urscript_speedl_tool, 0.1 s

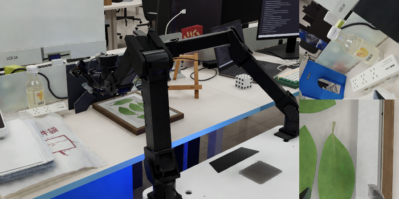R -1 567 1373, -28 91 32, 75 0 66, 55. L -256 429 1221, -76 15 63, 46 80 37, 70. Camera 627, 0 39 92, 100 0 0

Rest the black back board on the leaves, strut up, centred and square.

speedl(in_tool([-0.001, 0.063, -0.106, 0.22, 0.20, -0.24]), a=5) # right
rq_move(74) # right
speedl(in_tool([0.087, 0.100, -0.005, 0.00, 0.00, 0.00]), a=5) # left
rq_move(49) # left
